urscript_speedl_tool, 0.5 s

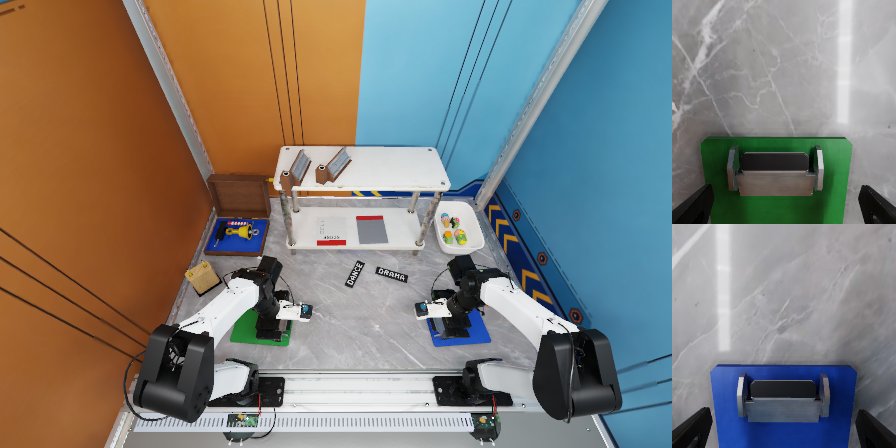R 322 816 321, -21 98 -1, -7 -1 100, 94. L -155 819 314, 20 98 -2, -7 -1 -100, 95. Camera 863, 1 76 65, 100 -1 0

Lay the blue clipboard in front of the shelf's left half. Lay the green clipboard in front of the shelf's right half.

speedl(in_tool([-0.004, 0.000, 0.024, 0.00, 0.00, 0.00]), a=5) # right
rq_move(2) # right
speedl(in_tool([-0.005, 0.000, 0.024, 0.01, 0.00, 0.00]), a=5) # left
rq_move(1) # left
